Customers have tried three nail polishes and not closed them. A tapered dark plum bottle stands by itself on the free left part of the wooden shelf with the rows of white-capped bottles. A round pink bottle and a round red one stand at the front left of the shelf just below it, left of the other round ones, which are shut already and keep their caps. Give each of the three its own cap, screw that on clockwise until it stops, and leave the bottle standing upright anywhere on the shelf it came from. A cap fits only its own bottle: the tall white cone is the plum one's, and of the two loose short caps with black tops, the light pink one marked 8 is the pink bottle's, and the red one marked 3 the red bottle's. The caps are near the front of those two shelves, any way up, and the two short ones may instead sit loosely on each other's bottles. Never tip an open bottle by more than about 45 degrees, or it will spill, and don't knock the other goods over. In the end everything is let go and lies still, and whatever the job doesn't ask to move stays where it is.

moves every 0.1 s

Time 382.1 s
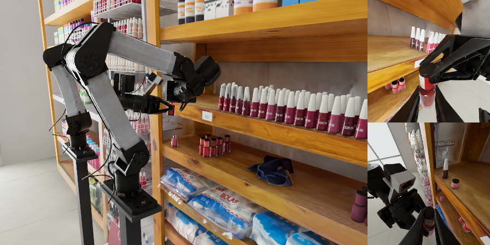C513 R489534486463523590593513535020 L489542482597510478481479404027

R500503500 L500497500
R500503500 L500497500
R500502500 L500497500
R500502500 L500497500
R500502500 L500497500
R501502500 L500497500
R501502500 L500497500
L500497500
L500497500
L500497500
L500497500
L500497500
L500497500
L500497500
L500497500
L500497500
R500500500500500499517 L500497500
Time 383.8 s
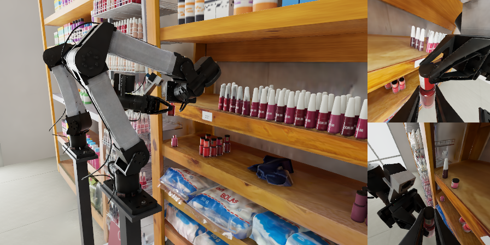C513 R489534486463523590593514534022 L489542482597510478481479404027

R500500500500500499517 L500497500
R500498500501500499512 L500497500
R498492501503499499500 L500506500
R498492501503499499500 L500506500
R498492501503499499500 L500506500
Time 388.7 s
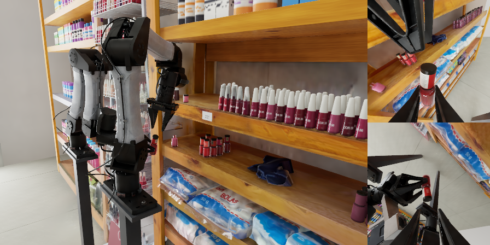C513 R477561473477597498595522477035 L473578479597523502494531405027

R498499501
R498499501
R498499501
R498500501
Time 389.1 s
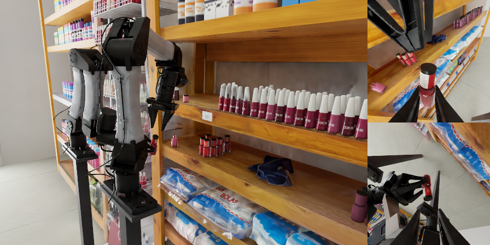C513 R476561473477597498595522477036 L473578479597523502494531405027

hold
hold
hold
hold
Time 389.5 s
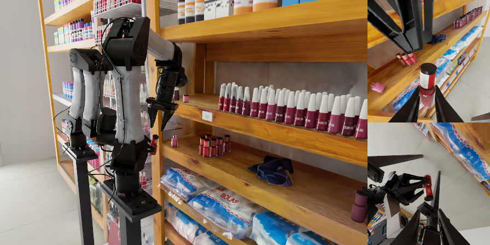C513 R476561473476597498595523477036 L473578479597523502494531405027

hold
R498508502501500502500
R496514503502499504500
R496515502503499504500
R497517502502499503500
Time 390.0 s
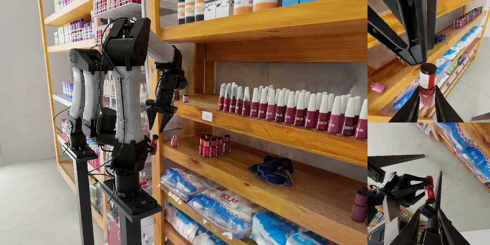C513 R475563473473596498594526477036 L473578479597523502494531405027

R498515504
R500512504
R500512503
R499512503
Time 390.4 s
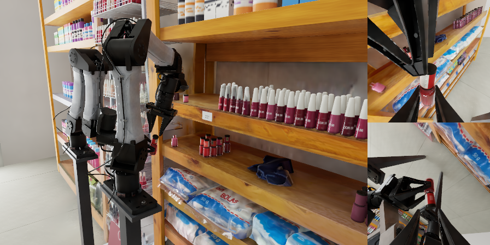C513 R474566474472596500594527477036 L473578479597523502494531405027

R498514502
R498512502
R499511501
R499510501
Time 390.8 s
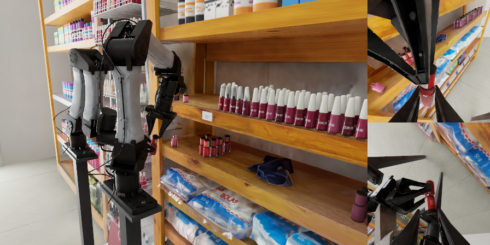C513 R474568474472596500594527478036 L473578479597523502494531405027

R499509501
R499507500
R500506500
R500506499
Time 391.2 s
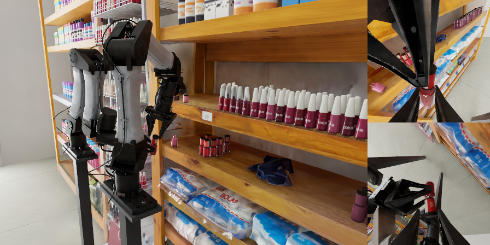C513 R474569475472596500594527479036 L473578479597523502494531405027

R500505499
R499505499
R500504499
R500503500
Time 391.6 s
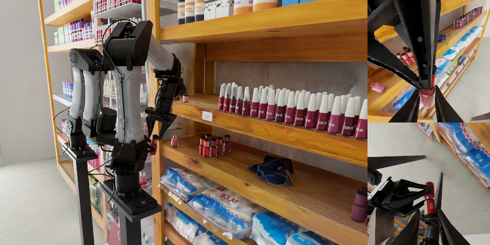C513 R473570474472596500594527478036 L473578479597523502494531405027

hold
hold
hold
hold
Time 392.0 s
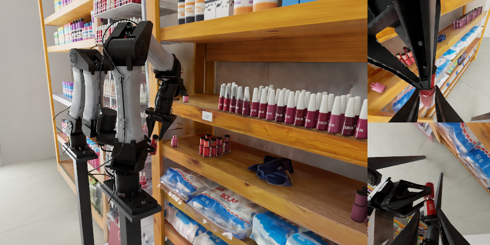C513 R474570475472596500594527478036 L473578479597523502494531405027

R500499499500500500473
R500499499500500500473
R500499499500500500486
R500499499500500500489
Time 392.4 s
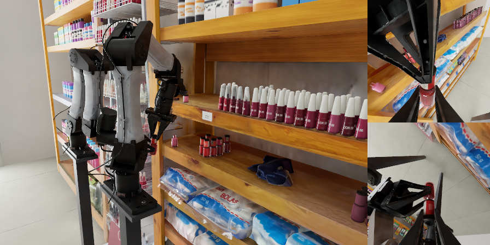C513 R474571475472596500594527478021 L473578479597523502494531405027

R499504501500500500489
R498509502500500500489
R498508502498508503490 L503497497500498498490
R499506502497515505490 L507492495499496496490
R500504502497514505490 L508489495498496494490
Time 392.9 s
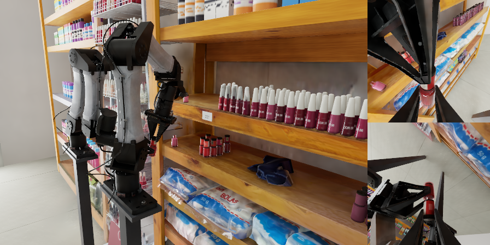C513 R473572474471596500592528472020 L473580479597525503494533406027

R500502502497518506490 L509488495497494494490
R499502503497521508490 L508487496497493493490
R499502503496525510490 L507487496497492492490
R500502503496526510490 L507488496497492492490
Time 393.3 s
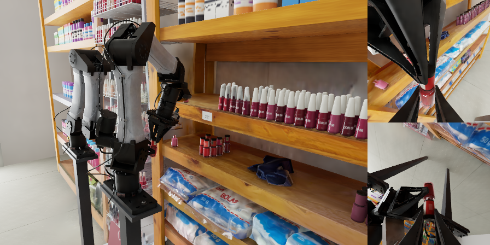C513 R473572474465594503582532453020 L473580478597524508499535406027

R499500504496527510490 L507487497497491492490
R499498505497527510490 L506486498496491492490
R499497506498527509490 L506487498496490491490
R499497506499526509490 L506487498497490491490
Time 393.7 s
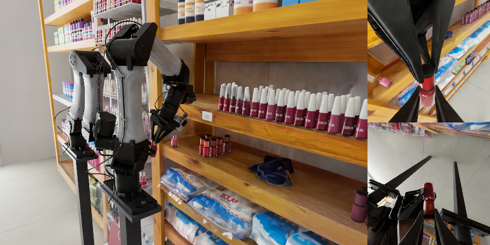C513 R473573474458591508563535431020 L473580478597521515506537407027

R499497506499526509490 L506487498497490491490
R498495507499526509490 L505485498496490491490
R498495507499526509490 L505485498495490491490
R498495506499526509490 L505487498496490491490
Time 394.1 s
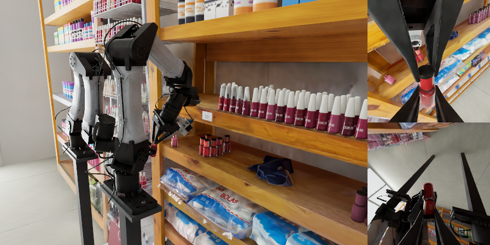C513 R472572475454587516540536416020 L473580478596518523515538409027

R499496506499527509490 L505488498496491492490
R499496506498526509490 L505489498497491492490
R499495506498526510490 L504489498496491492490
R499496506498526510490 L504490497497490492490
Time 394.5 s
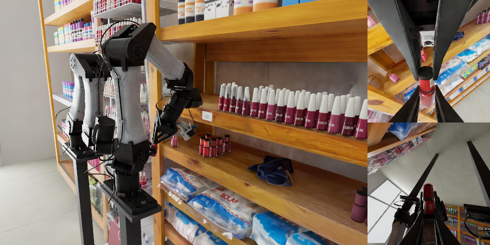C513 R472572476452584525513535407020 L474580478594514530523538411027

R499496505498526510490 L504491497497491493490
R499496506498526510490 L504491497497491493490
R499496506497526510490 L504491497497491493490
R499496505497527510490 L504492496497491493490
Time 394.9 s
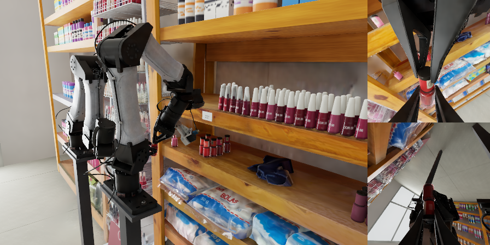C513 R472572477453581534487531406020 L474579479592511538532539413027

R499497504497527511490 L504491495497492493490
R499497504497527511490 L504491495497492493490
R499497504496527512490 L503492495497492493490
R499498504496527512490 L503492495497492494490
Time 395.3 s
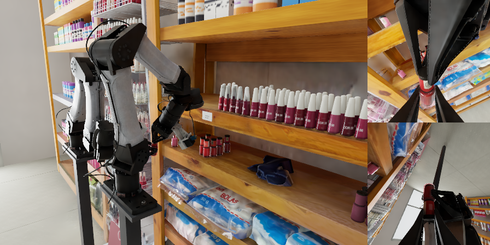C513 R472571477456579543461526412020 L474579479589507545540538416027

R499498504495528512490 L504492494498492494490
R500498504495528512490 L504493494499492494490
R499501504494525511490 L503495496500493495490
R500500500500500500490 L500500500500500500490
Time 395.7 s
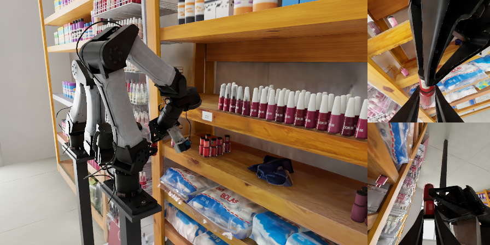C513 R472571478460577550440519422020 L474579480586504551547536419027

R500500500500500500490 L500500500500500500490
hold
L501499499
hold
R499503499499500500490 L502499498
R498506499 L502499497
R497508499498501500490 L502500497500499499490
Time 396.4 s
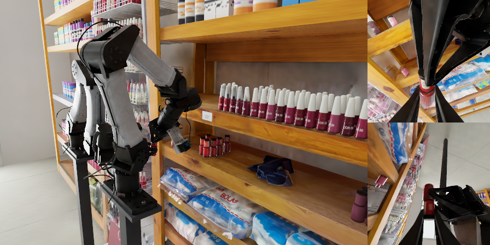C513 R472572478459576550440519422020 L473579480586504551546537419027

R496511499498501501490 L503500496
R498507500498504501490 L502498497
R500503500498508502490 L502496497499498498490
R501501500498508502490 L502495497498498497490
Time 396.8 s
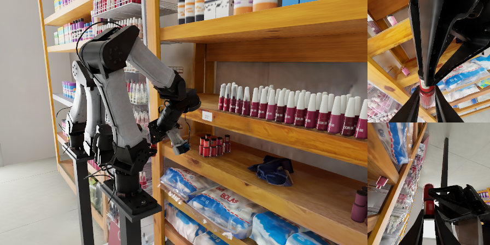C513 R472573479460576551438519424020 L473580480585504552547538420027

R501501500498507502490 L502495497498498497490
R500502500498505501490 L502496497499498498490
R500502501498504501490 L502496497
R500502500498504501490 L502496497
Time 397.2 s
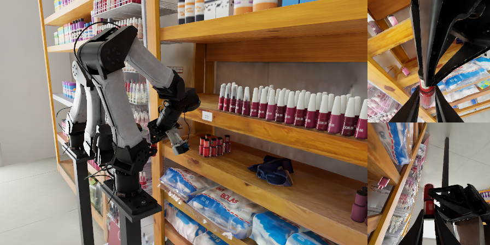C513 R472572479461576552436518425020 L473580480585504552547538420027

R500502500498503501490 L502496498
R500502500498503501490 L502497498
R500503501498503501490 L502497497
R500503500498503501490 L502497497
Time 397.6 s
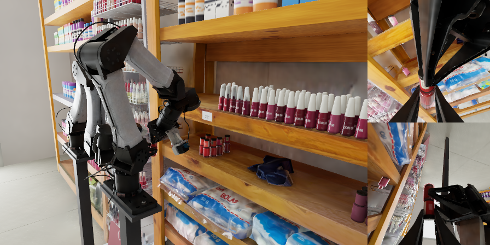C513 R472572479461576552436518425020 L473580480585504553548538421027

R500502500498503501515 L502497497
R500501500498503501515 L502497497
R501499499498503501511 L501497498
R500497497 L498501503
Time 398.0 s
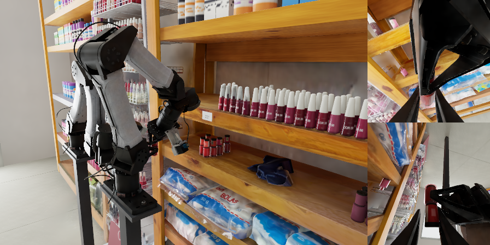C513 R472572479461576552434516427034 L474578478585503552549534419027

R502493496 L497503505
R503490495 L497503505
R504481493 L497503505
R505473491 L498503505
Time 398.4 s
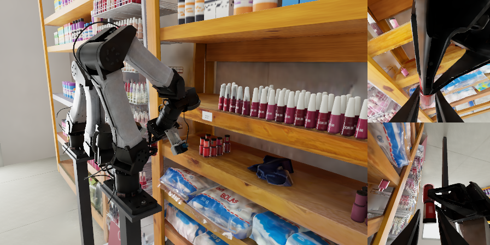C513 R472571477460577551433514427034 L474578478585503552548535420027

R505472492 L499502504
R505477494502498498500 L500501502
R502485495502498498500 L501499508499499500490
R502489498502498498500 L502496514497498499490
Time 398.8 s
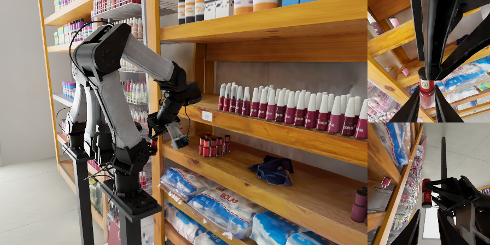C513 R472566475460577550433513427034 L474579480584503554549537421027

R503490500503498498500 L503495526494496498490
R504490502503498498500 L505494532490495496490
R501494499 L508498537488492494490
R500496498 L509503537487491493490
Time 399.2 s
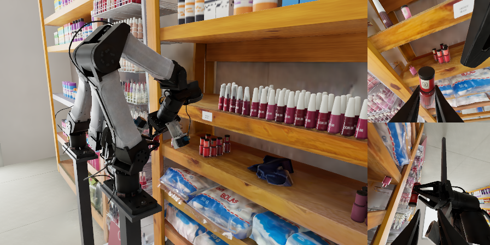C513 R473565475460577550433513427034 L474577491579504561556532424027

R505504498501499497500 L512509529488492493490
R508512496499500496500 L515512526488493493490
R511526492497500494500 L520513520489493493490
R513539487494499492500 L525513515490494492490
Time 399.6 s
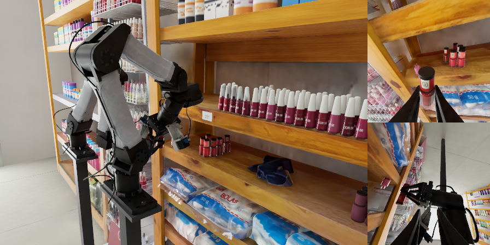C513 R473569473461578548434513426034 L479580503570506571569519430027

R514537488494499492500 L522510507492496493490
R516538488494498490500 L524509506494497494490
R517539487495497488500 L527507506494496493490
R515537487495498488500 L527507506494496493490
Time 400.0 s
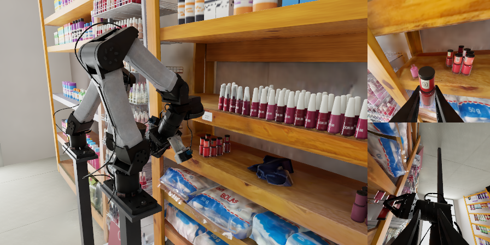C513 R475580468464583542436510424034 L486581507565506576575510435027

R515539484494497487506 L530507510494497493490
R516540483494495486506 L533508513495498494490
R516537485494496487500 L531508512496499495490
R516538483494494486500 L530507515497501496490
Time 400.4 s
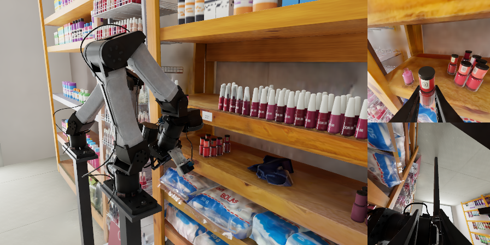C513 R476591462469588535440509421039 L494583513560505580580503440027

R517539482494493483500 L528506516498503497490
R516533484495494485500 L524505514499503498490
R516533483495492483500 L522505511499504499490
R519534484495490481500 L520504508500505499490
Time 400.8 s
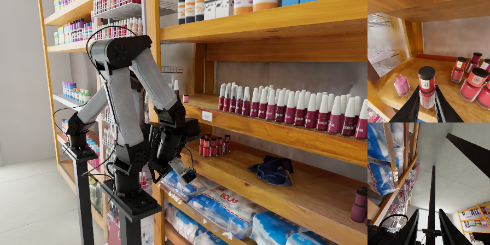C513 R477601457476593528447511416039 L500584519558506581581501441027

R519535483495489479505 L517507504500505498490
R521533484495488479500 L514510502500504499490
R524527489496487477500 L510511498499504498490
R526523492497486476500 L509509495499504498490
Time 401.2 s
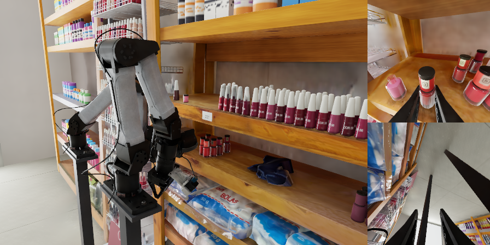C513 R479611451487597520458513410043 L502588521559506580580503441027

R526519496498486476500 L508507495499504497490
R527516498498486476500 L508505496499503497490
R528512502499486476500 L507503496499503497490
R529509504499486476500 L507503496499503498490
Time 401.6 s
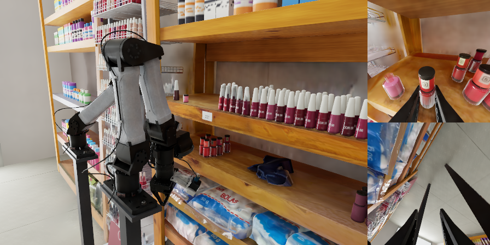C513 R483616449502598518474518405043 L502588521559505580580501440027

R529506507500487476506 L506503496499503499521
R529503509500487476506 L506503496499503499521
R529500511501487476505 L505503495500503499514
R529498514501488476500 L503503494500503500500
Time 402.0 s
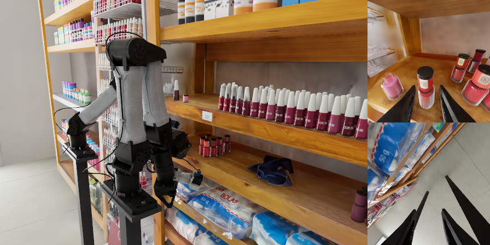C513 R488618451516597519491520403050 L503589521560505580580501440047

R529495516502488475500 L495500488
R529492519502489475500 L490495482
R529489521503489475500 L481489475
R529487524504490475500 L475481469
